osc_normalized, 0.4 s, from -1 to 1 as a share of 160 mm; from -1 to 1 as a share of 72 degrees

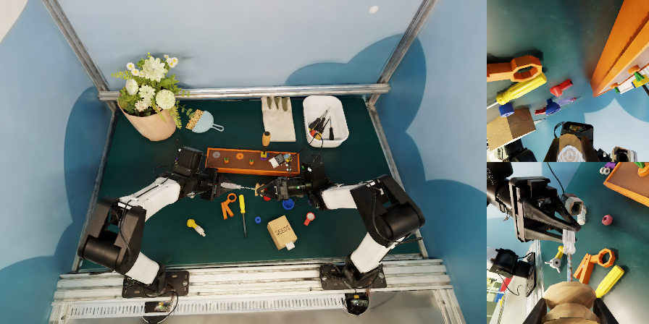R 270 -35 109, 4 96 -26, 53 -24 -81, 41. L 296 76 93, 17 -76 -63, 89 -15 43, 17. Camera -88 44 935, 49 -2 -87, -3 -100 1

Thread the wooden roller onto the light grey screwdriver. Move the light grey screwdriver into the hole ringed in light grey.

[0.014, 0.025, -0.008, -0.002, 0.003, -0.008, 1.00, 0.000, 0.000, 0.000, 0.000, 0.000, 0.000, 1.00]
